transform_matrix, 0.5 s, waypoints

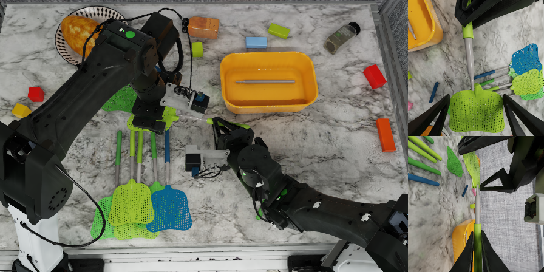R 307 -49 141, 85 44 -28, 34 -7 94, 12. L 332 62 144, -8 -23 -97, -96 28 1, 88. Camera 6 -4 850, 36 -2 -93, -2 -100 2
right matrix: -0.393 0.341 0.854 0.307 0.895 -0.070 0.440 -0.049 0.210 0.937 -0.278 0.141; gripper: 0.012
left matrix: -0.270 -0.960 -0.077 0.332 -0.932 0.280 -0.230 0.062 0.243 0.010 -0.970 0.144; gripper: 0.088

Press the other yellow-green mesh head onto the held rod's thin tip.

right matrix: -0.388 0.336 0.858 0.307 0.898 -0.074 0.435 -0.050 0.210 0.939 -0.273 0.142; gripper: 0.000
left matrix: -0.233 -0.971 -0.059 0.342 -0.943 0.240 -0.229 0.074 0.237 0.002 -0.972 0.146; gripper: 0.047
